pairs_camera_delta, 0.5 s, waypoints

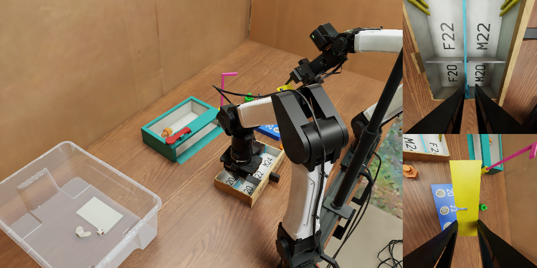R 312 -163 1113, -61 50 62, -55 -83 13, 33. L 115 132 948, 6 72 69, 83 35 -44, 18. Camera 779, 0 -75 -66

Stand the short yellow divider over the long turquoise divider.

R: position x=-22 y=+18 z=-17 rotation rx=+3.6 ry=-8.0 rz=+0.0 grip=-6 | L: position x=-4 y=-62 z=-24 rotation rx=+3.4 ry=-7.2 rz=-7.0 grip=+1
